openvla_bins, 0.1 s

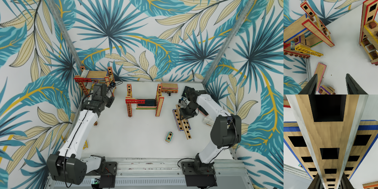R 295 171 871, -20 69 70, 95 -4 31, 31. L -222 12 788, -6 -19 98, 86 48 14, 49. Camera 896, 2 -62 -78

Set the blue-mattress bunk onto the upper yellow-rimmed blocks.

126 118 126 143 115 126 0 145 118 122 143 134 130 135
